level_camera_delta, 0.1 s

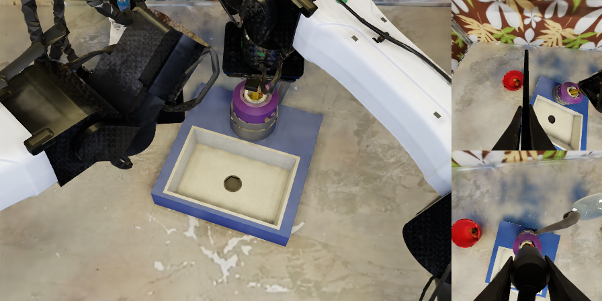R 52 501 413, 3 90 43, 100 0 -8, 46. L -103 454 350, -7 65 76, 100 1 8, 10. Camera 696, 0 88 48, 100 0 0

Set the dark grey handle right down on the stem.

R498507496499495500454 L500500500500500500490
